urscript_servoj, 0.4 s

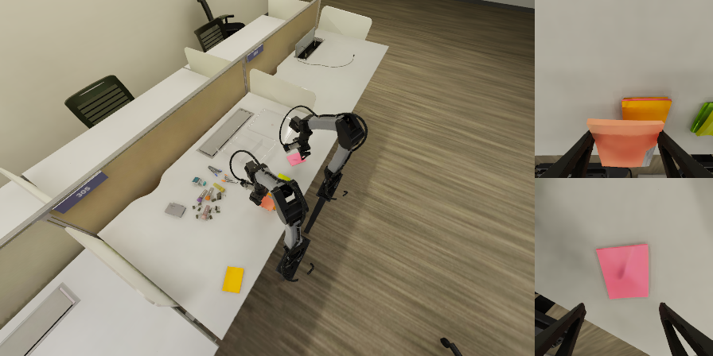R joints -19 87 55 -56 -2 -67, 241 -305 64, 3 2 -100, 75 -66 1, 93. L joints -29 103 72 -60 1 -30, 277 77 63, -2 -1 -100, 3 -100 1, 74. Camera -5 473 1016, 28 -46 -84, -85 -52 0
servoj([-0.3293, 1.5191, 0.9598, -0.9844, -0.0308, -1.1695]) # right
rq_move(1) # right
servoj([-0.4979, 1.7912, 1.2490, -1.0396, 0.0169, -0.5203]) # left
rq_move(53) # left

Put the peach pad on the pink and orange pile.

servoj([-0.3621, 1.5556, 0.9749, -0.9787, -0.0066, -1.2927]) # right
rq_move(0) # right
servoj([-0.5525, 1.8171, 1.3073, -1.0623, -0.0013, -0.5845]) # left
rq_move(86) # left
